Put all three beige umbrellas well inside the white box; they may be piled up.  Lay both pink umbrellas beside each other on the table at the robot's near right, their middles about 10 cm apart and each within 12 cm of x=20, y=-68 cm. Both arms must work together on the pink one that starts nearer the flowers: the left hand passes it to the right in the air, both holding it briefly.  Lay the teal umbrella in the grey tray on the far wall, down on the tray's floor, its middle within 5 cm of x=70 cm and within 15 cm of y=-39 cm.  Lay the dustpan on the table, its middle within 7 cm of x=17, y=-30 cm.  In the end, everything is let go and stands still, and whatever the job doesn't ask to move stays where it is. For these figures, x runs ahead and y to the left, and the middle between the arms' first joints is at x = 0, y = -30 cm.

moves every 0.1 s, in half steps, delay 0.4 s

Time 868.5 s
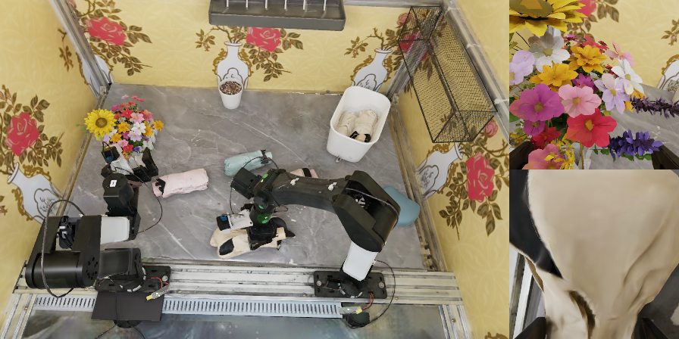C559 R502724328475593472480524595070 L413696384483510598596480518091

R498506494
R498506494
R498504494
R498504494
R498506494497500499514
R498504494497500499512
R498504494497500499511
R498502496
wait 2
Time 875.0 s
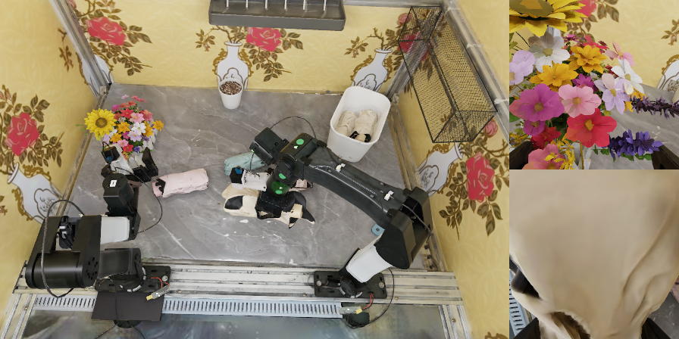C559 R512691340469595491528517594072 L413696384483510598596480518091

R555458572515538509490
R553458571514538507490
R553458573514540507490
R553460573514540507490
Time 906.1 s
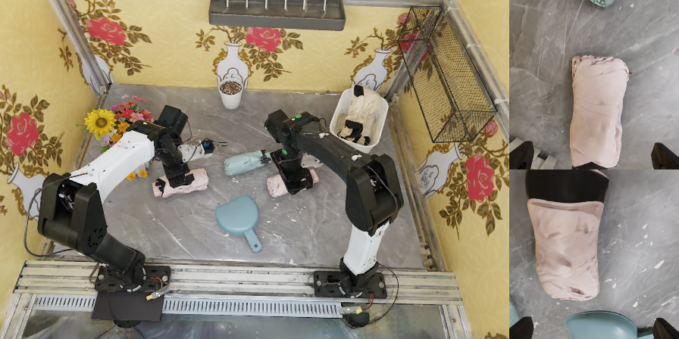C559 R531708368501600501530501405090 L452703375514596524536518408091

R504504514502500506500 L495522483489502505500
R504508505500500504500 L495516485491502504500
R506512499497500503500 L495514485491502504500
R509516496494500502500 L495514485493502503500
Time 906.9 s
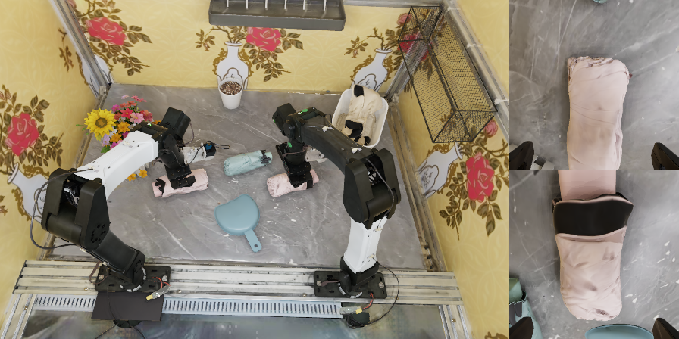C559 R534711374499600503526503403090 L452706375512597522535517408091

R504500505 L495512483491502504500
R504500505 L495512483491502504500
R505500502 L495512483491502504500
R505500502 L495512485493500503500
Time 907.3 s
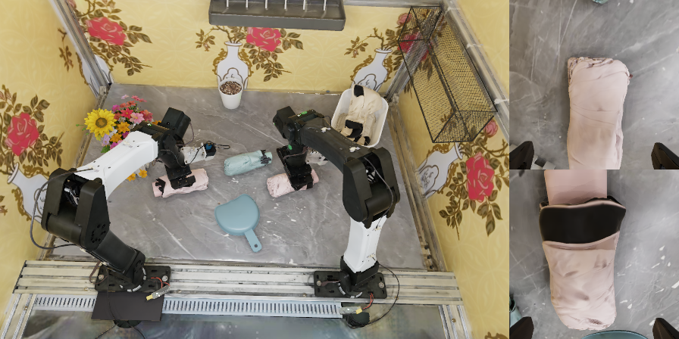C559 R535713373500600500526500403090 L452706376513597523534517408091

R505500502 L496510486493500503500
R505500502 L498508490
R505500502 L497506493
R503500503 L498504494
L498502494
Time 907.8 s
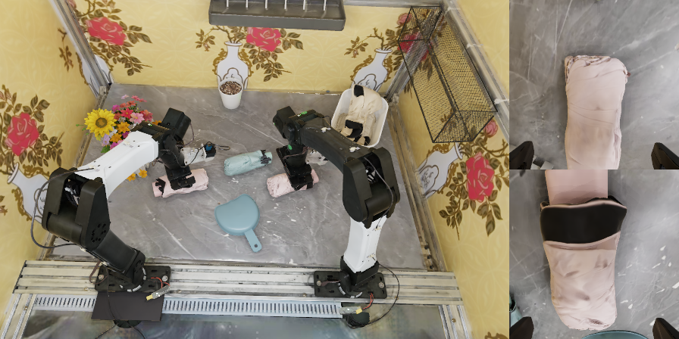C559 R535713373500600501526501403090 L452707375512597521534516407091

L498502496
L498502496
L498502496
L498502496
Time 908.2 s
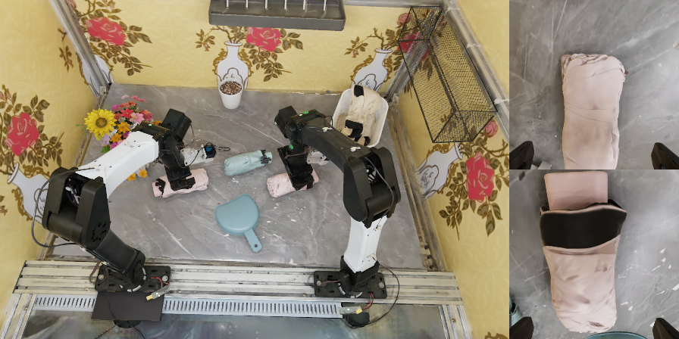C559 R536713374499600500526500403090 L451708374512597520534515407091

L498502496
L498502496
L498502496
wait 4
L507514517506500498500
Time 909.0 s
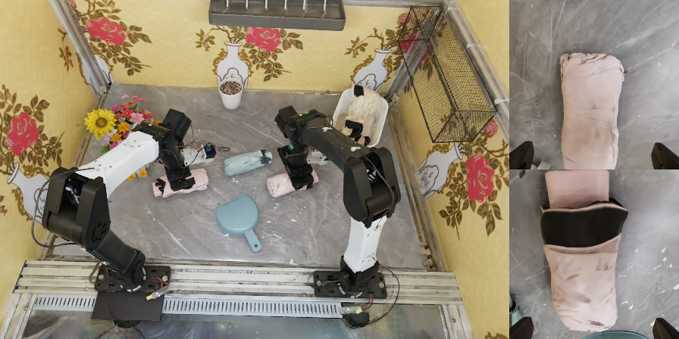C559 R536713374499600500526501403090 L451708374511597520534515407091

L513526534511502495500
R497514514504500500500 L513546540513502494500
R496528530510498502500 L515556544513502494500
R496548537510498502500 L512560536511500495500
R496564537509498500500 L512562532509500496500
R500574520504498498500 L509554525507500497500
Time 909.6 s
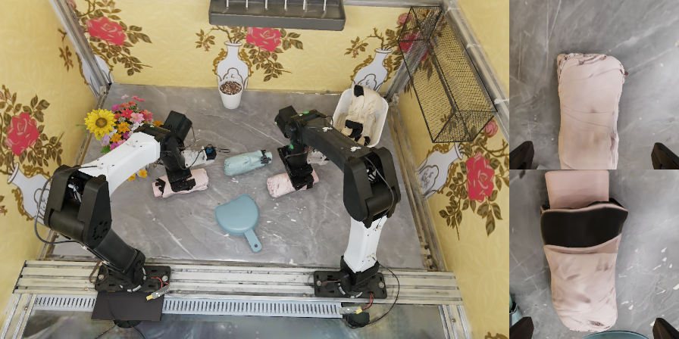C559 R536713374499600501526501403090 L452711375511597519534515407091

R502576506498498496500 L506546519504500498500
R506562498496498495500 L502532514
R507550495496500495500 L500526511502500499500
R506530498498500496460 L501514508502500499460
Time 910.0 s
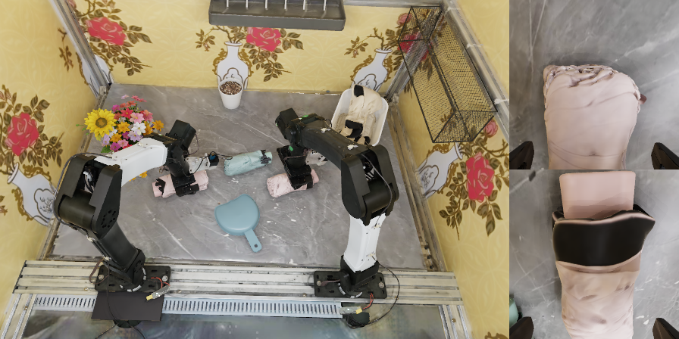C559 R535720377497600504526504404090 L452723376511598519533514407091

R504518500498500496460 L502506510504500498460
R502510504499500498460 L502500510504500498460
R503510503498500496460 L501500506504500498460
R503510503498500496460 L501500506504500498460
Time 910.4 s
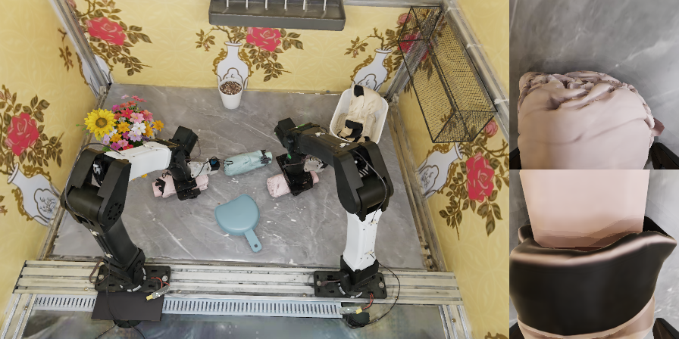C559 R536728376499600501527501404081 L452729377510598518533513407082

R503510503498500496460 L501500506502500499460
R507492491493490494490 L504490489492496491490
R513474479488478492490 L508482473479492483490
R526454480493464494490 L515460469472486471490
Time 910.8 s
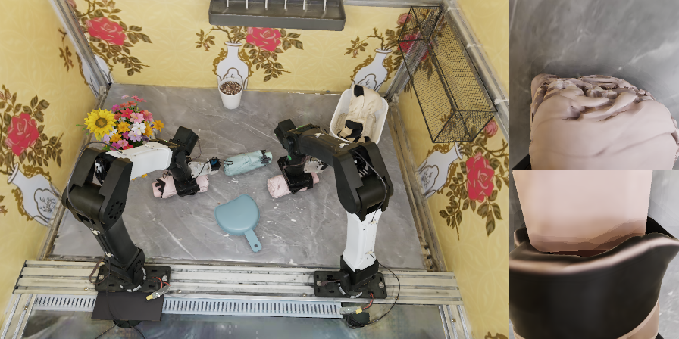C559 R536729376499600501527501404064 L452729377510598518533514407067

R540434487502454499490 L520440470466480462490
R560434483507452501490 L525424487472474460490
R574436474510452502490 L530416500479474461490
R575452461507454501490 L530420500484476463490
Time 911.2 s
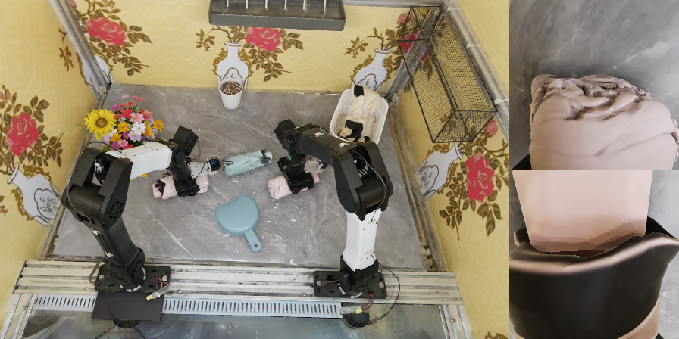C559 R537728374500600498532498405064 L452729375512598514534509406067

R577470456504454498490 L531420495484476463490
R575478456504454498490 L531420495484476463490
R576480458504454498490 L531414497487476464490
R575480461506454498490 L535410500488476464490
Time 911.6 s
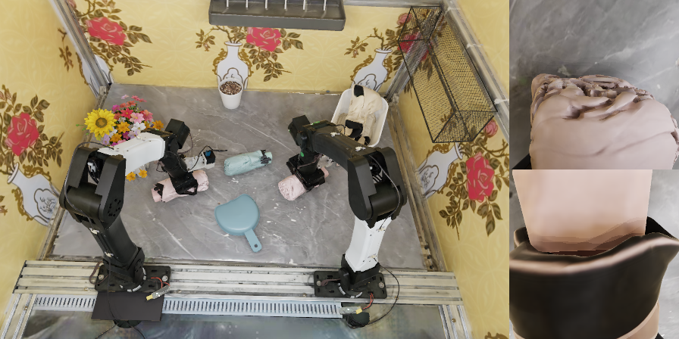C559 R546722372498600500550500413064 L454723372525597501544490411067

R575480461506454499490 L537408499488476462490
R576484458504454498490 L538410497488476462490
R576486460506452498490 L541410499488474462490
R576486460506452498490 L543410503489474459490
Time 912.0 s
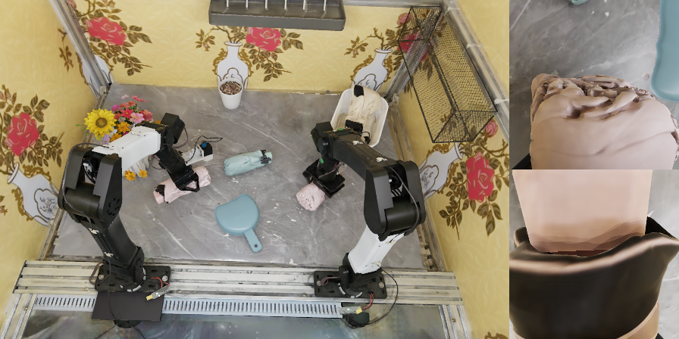C559 R559721364498600498565500424064 L457717371536593495551476418067

R573488462506452498490 L545408509490476461490
R574488464506452498490 L549408518489476459490
R576490465506452498490 L552406523488474457490
R569490468506456498490 L549412522489476459490
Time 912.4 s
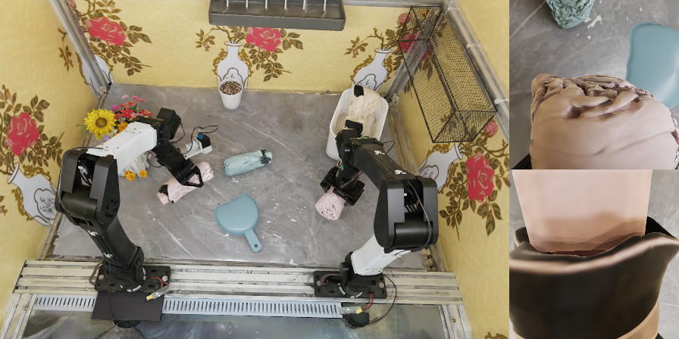C559 R572720357497600498578501437064 L461710370548588492556463426067

R569492468506458498490 L551418526486476458490
R570496470507458497490 L553418531487476455490
R561496474507462497490 L551422537491478458490
R559500481509472496490 L559420544489478455490
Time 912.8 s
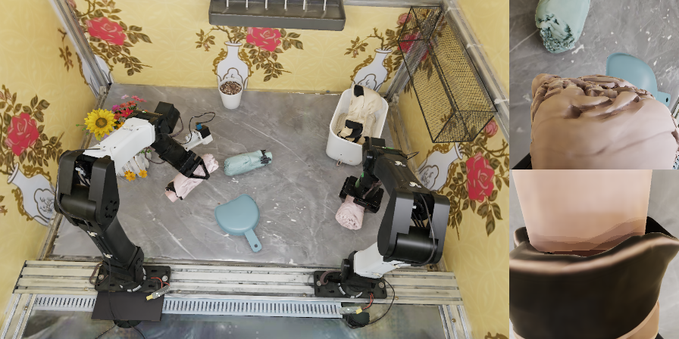C559 R585720351497600498587502451064 L466703371559580493559451436067

R559502490511480495490 L564416553487476451490
R562514497514490492490 L569410559485474445490
R560522502514494492490 L573404562484474444490
R531534497507494497490 L571402558486476443490
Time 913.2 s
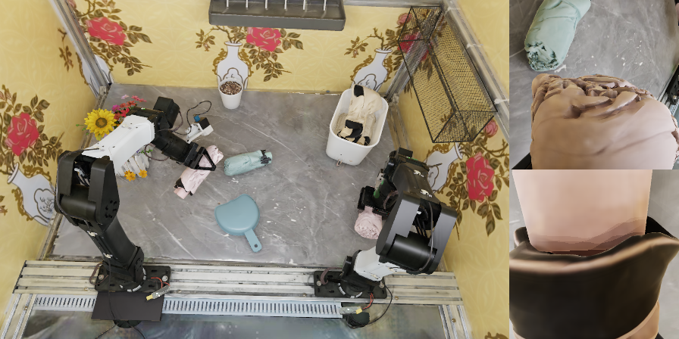C559 R596721345496600497593502464064 L471697373570572494559439447067

R507542491499494503490 L570402555487478445490
R493530494499494503490 L563408549488482448490
R496514502 L557416541487484451490
R502500510 L551418537488486453490
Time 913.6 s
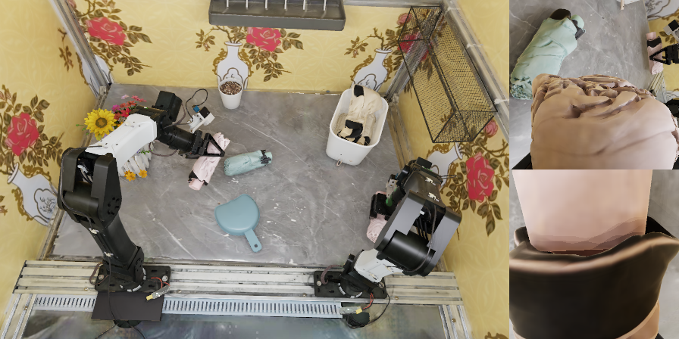C559 R605724341498600500594502466064 L479692380581559500555425463067

R501500508 L547418534491488454490
R499498507 L544414531493488455490
R498498505 L541414530497490458490
R498498505 L531422521500494465490
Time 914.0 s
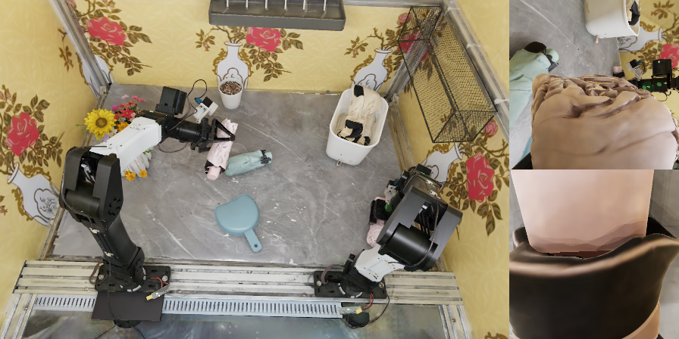C559 R605729339497600498594502467064 L487685387589544507545413478067

R498498505 L528426520501496467490
R498498505 L525432517500496470490
R498498505 L526440515501496471490
R498498505 L520444511505498476490
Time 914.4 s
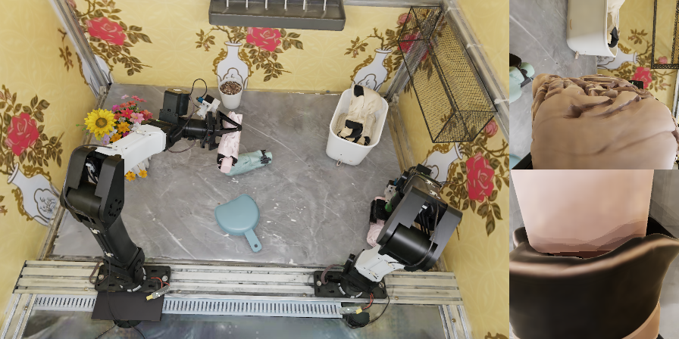C559 R605729339497600498595502468064 L493681391594532514534406492067

R498498505 L517452508507498482490
R500498504 L513460505507500486490
L512468503505500487490
L514474503503500488490
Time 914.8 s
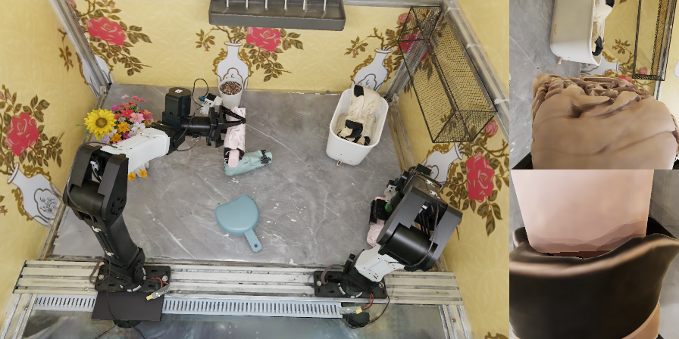C559 R605729340497600499595502468064 L497678393596524516524403501067

L512474503504500489490
L509468505509500490490
L505462507514500492490
L502460506516502491490
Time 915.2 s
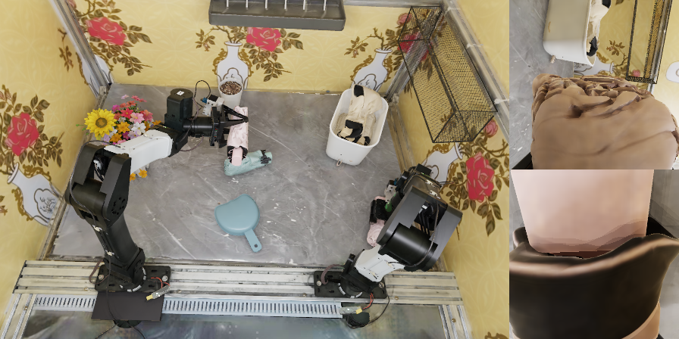C559 R605729340498600499595502468064 L498678393596522516521402506067

L502460506518502490490
L502460506518502490490
L504460505518502490490
L502462506517502493490
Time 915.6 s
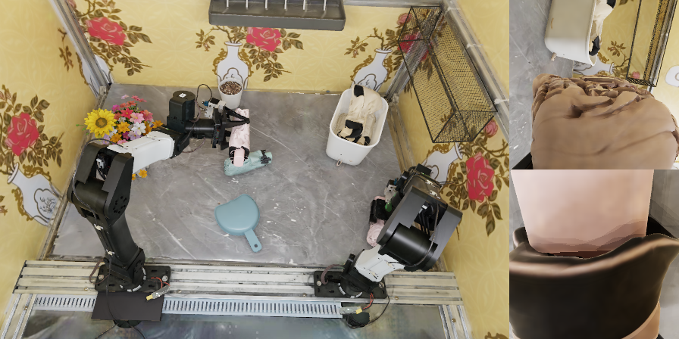C559 R605729340497600499595502468064 L499679393596522516520403510067

L502462506517502493490
L502462504517502493490
L503462503517502493490
L503462503517502493490
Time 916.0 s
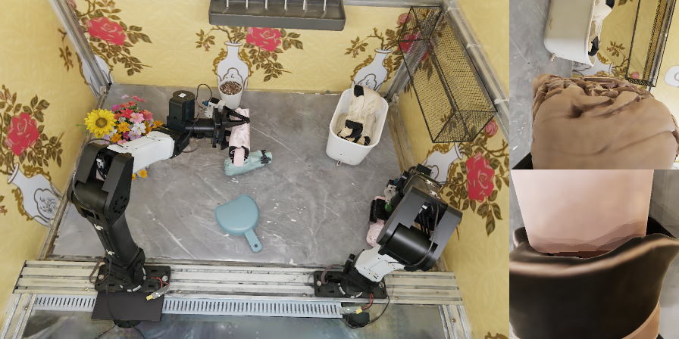C559 R605729340497600499595503468064 L499679393596521516520403510067

L502462504517502493490
L502462504517502493490
L502462504517502493490
L502462504517502493490
L502462504517502493490
L502464504517502493490
L502466504515502494490
L503470501513502494490
L503474501510502493490
L503474501508502494490
L500476500507502495490
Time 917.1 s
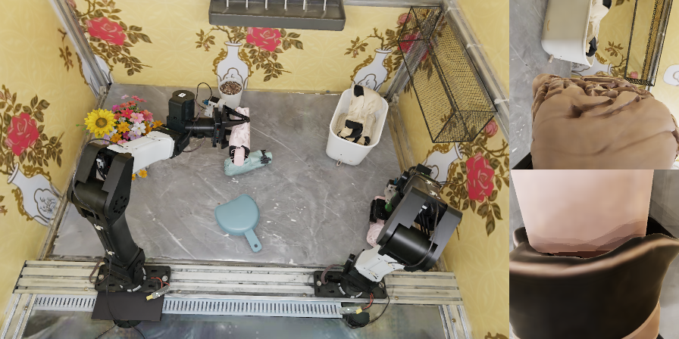C559 R605729340497600499595503468064 L500678393597520516519402508067

L502480499506502498490
L502482499506502498490
L502480499506502498490
R500500500500500500525 L502480499506502498490
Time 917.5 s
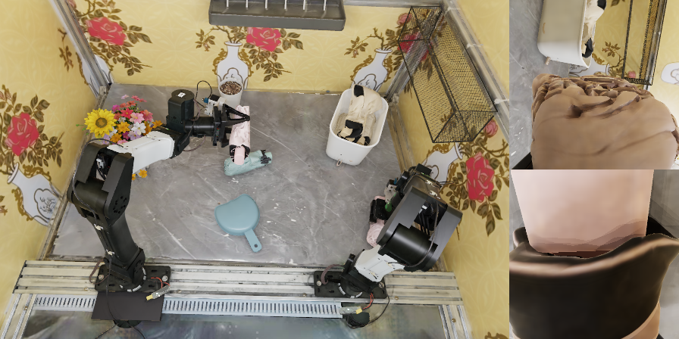C559 R605729340497600499595503468064 L500677394597519517518402505067

R500500500500500500525 L500480500506502498490
R500500500500500500522 L500480500506502498490
L500480500506502498490
L502482499506502498490
L502480499506502498490
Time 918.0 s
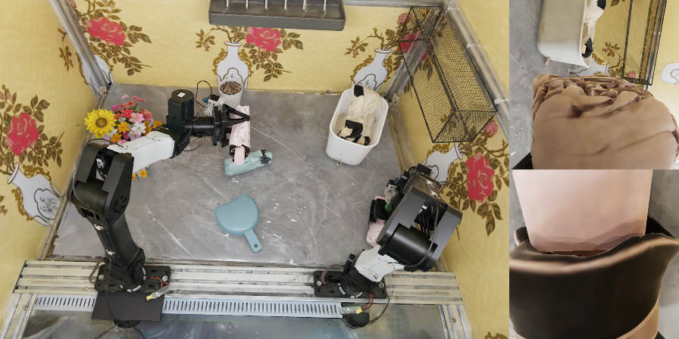C559 R605729340497600500595502468077 L500677394597519517518402505067

R482488488496498515500 L502482499506502498490
R464474478492496527500 L502482499506502498490
R451450473493496540500 L500482500506502498490
R444434466493498549500 L502482499506502498490
R448446466494498542500 L502482499506502498490
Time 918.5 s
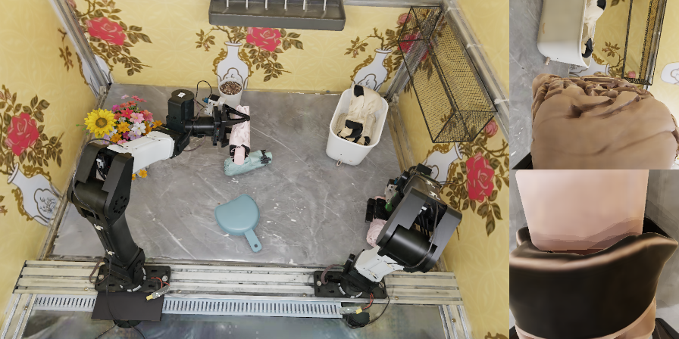C559 R605729340497600500595503468088 L500677394597519517518402505067

R454436479500502539500 L502482499506502498490
R457428492504506540500 L502482499505502496490
R467418504508508538500 L500482500506502498490
R454422516510508539500 L502482499
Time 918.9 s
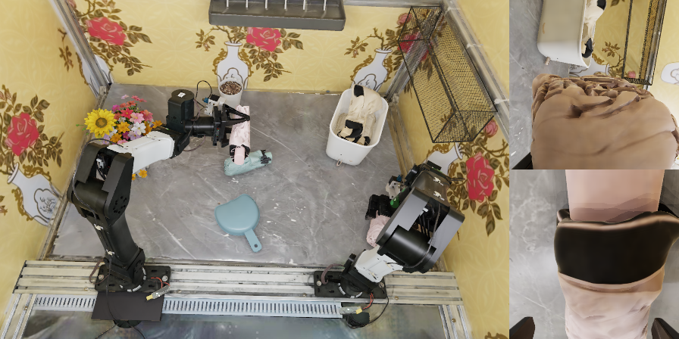C559 R602721340483599501594516469088 L500677394597519517518402505067

R434430518510506544500 L502482499
R426440519510506544500 L502482499
R417446525510506544500 L500482500
R409450531510504544500 L502482499
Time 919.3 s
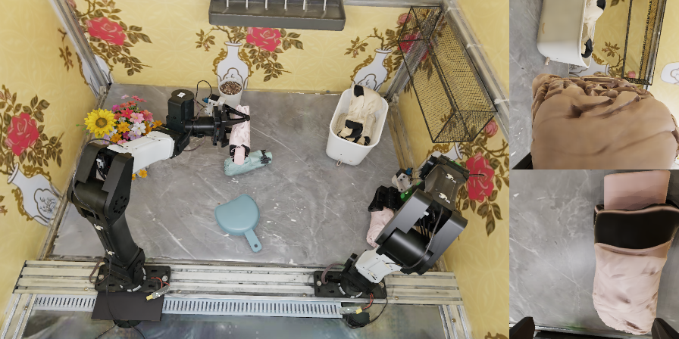C559 R600710342471595508590530468088 L500677394597519517518402505067

R410452533510506544500 L502482499
R410454533510506544500 L502482499
R409454535512508543500 L502482499
R410456533512506543500 L500482500
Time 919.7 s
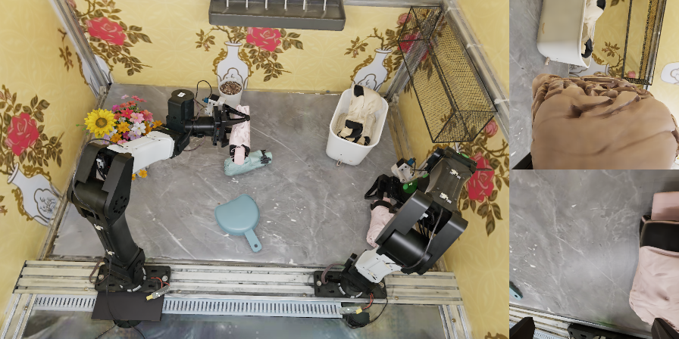C559 R592701347456589516583546470088 L500677394597519517518402505067

R409456535512506543500 L499486498
R410460539512506543500 L499490498
R412466538512506543500 L500492496
R412468538512506543500 L499492498
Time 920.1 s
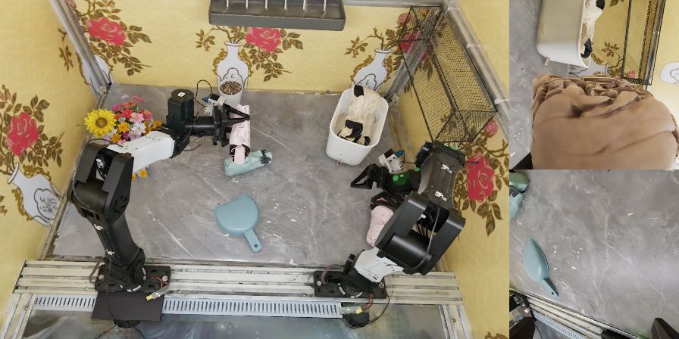C559 R580695353442579521574562474088 L500676394597518517518402504067

R413466540512506543500 L499492498
R417464540511504541500 L499492498
R416464537511502541500 L499492498
R413466531509500540500 L499492498
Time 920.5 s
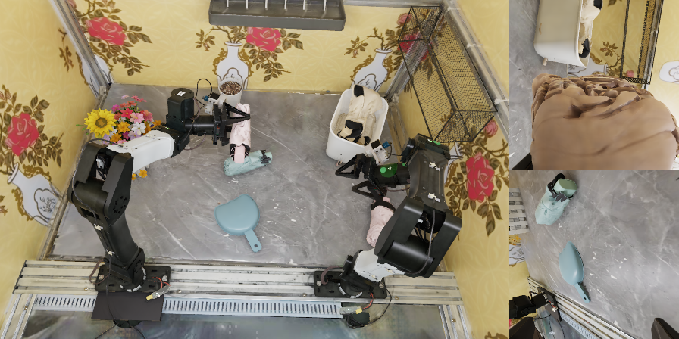C559 R566690359430566527563575480088 L500675394597518517517402504067

R433474522505500533500 L499494498
R440472522505502531500 L499494498
R442474523506502530500 L499494498
R437474521506500530500 L499494498
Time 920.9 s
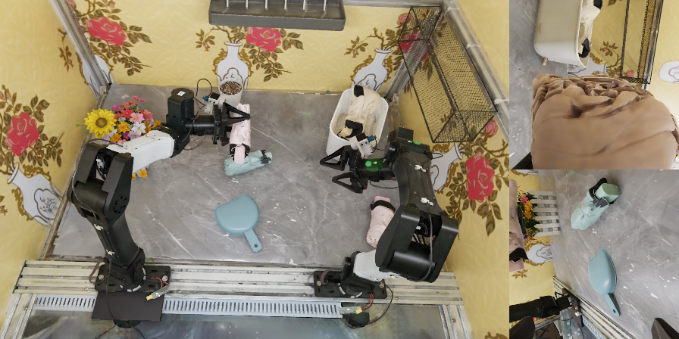C559 R553685364420552530550585485088 L500675394597518516517402504067

R437470521508500529500 L499494498
R445466524508500529500 L499494498
R449466522509500526500 L499494498
R453466523509500526500 L499496498
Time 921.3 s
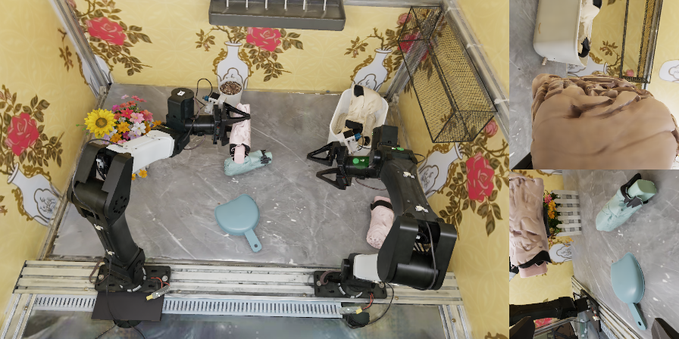C559 R543683366414541531539591488088 L500675394597518516517402503067

R454466520511500526500 L499496498
R456466519511500526500 L499496498
R455464517513500525500 L499496498
R455462517515502524500 L499496498
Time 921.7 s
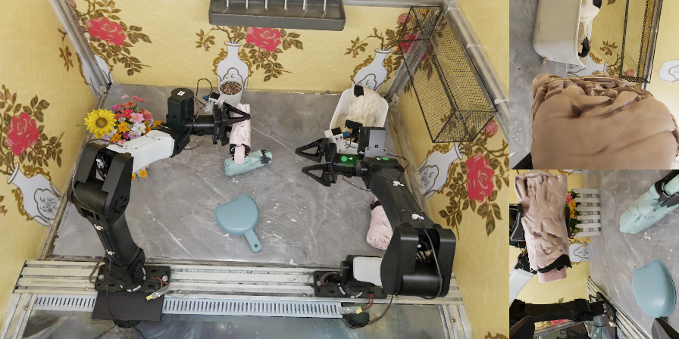C559 R534680369410530531529595490088 L500675394597518516517402503067

R458464518515502524500 L499496498
R459466520515504524500
R458468525513506525500
R458472523510506524500
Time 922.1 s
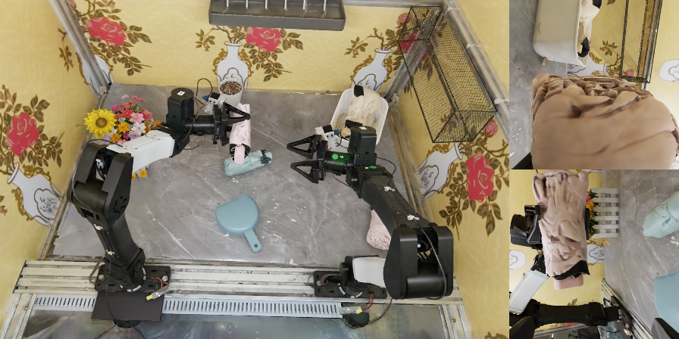C559 R527677370407520532518598493088 L500675394597517516517402503067

R461474521508506523500
R471476519509506520500
R480490513505504515500
R484500509500504511500
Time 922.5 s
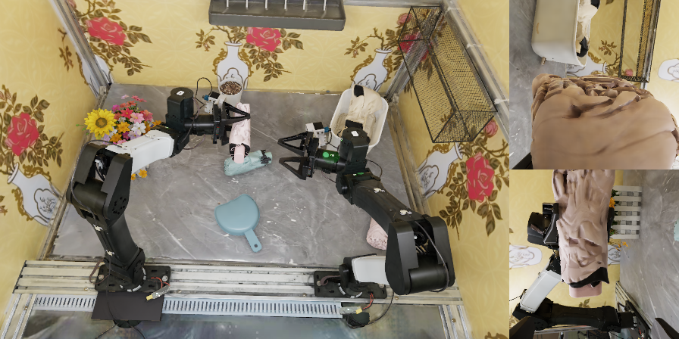C559 R519673372405508531508600497088 L500674394597517516517401503067

R486508504498502505500
R486514504497502503500
R486518504495502504500
R486520504494500502500
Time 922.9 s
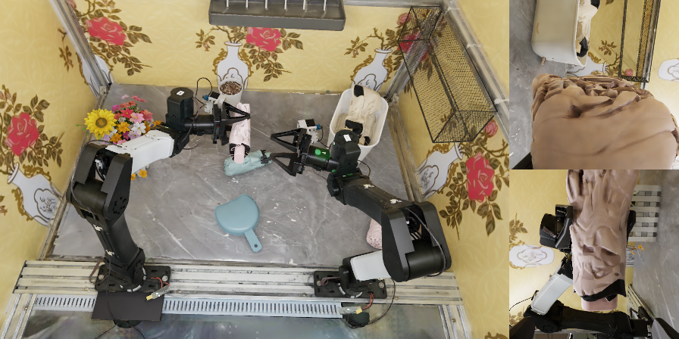C559 R514670374405500531500600498088 L500674394597517516517401503067

R488518503
R493514503
R494510502
R497508503
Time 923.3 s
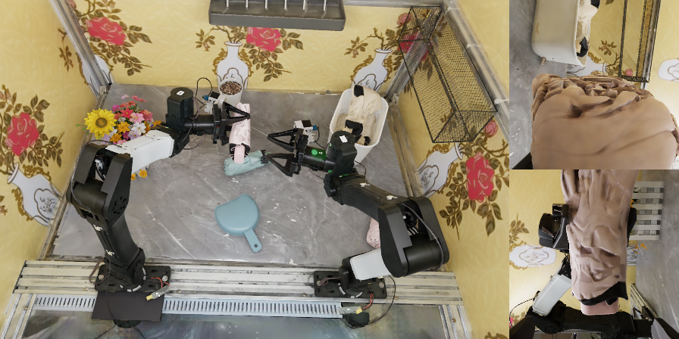C559 R512671374404500530498600496088 L500674394597517516517401503067

R499506503
R499508503
R499508503
R499508503
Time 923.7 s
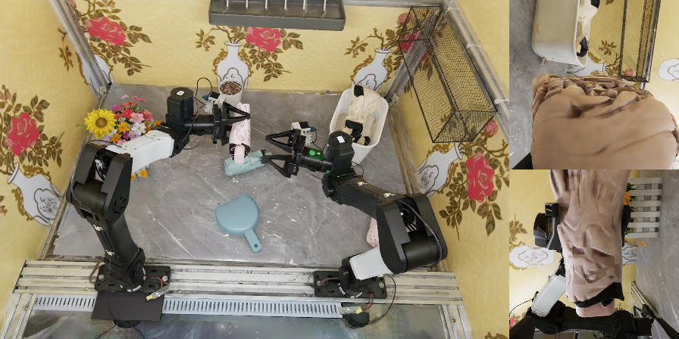C559 R511672374404500529498600494088 L500674394597517516517401503067

R499508503
R499508503
R499508503
R499504503
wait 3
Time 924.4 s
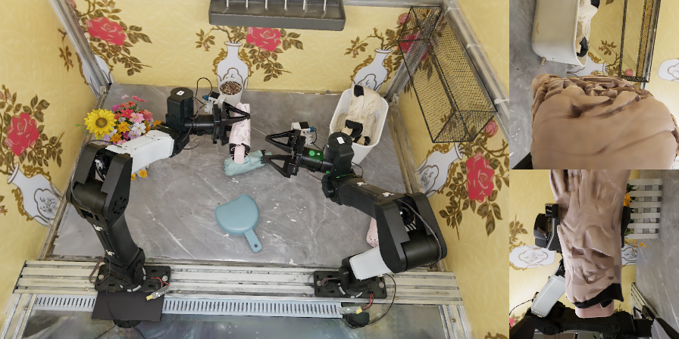C559 R511673374404500529498600494088 L500674394597517516517401503067

hold
R484502513500506500500
R468502527501512502500
R446502530501508502500
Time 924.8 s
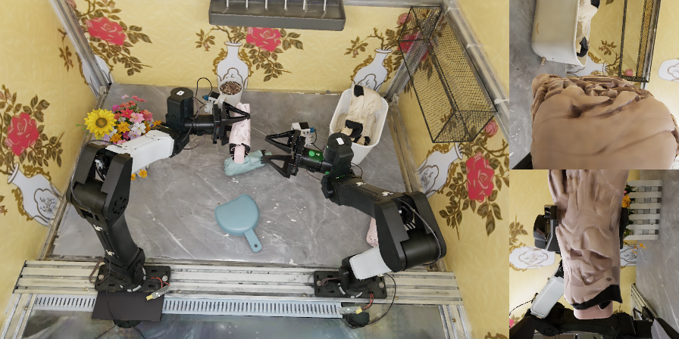C559 R511673374405499530498600495088 L500674394597517516517401503067

R436492534501506502500
R436480534505504502500
R442476532505504502500
R448482525505502502500
R450486520505498502500
